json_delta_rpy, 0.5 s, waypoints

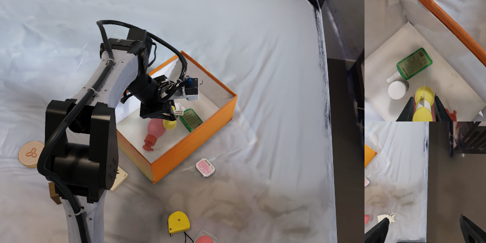R 276 -275 322, 48 0 -88, 2 -100 1, 92. L 439 157 99, 9 -49 -87, -99 -16 -1, 24. Camera -13 50 815, 51 9 -85, 17 -98 0

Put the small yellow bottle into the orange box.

{"right": {"position": {"x": 0.0, "y": 0.0, "z": 0.2}, "rotation": {"roll": 0.0, "pitch": -0.1, "yaw": 0.0}}, "left": {"position": {"x": -13.5, "y": -15.0, "z": -48.7}, "rotation": {"roll": -4.3, "pitch": 2.6, "yaw": -3.3}, "grip": 0.03}}
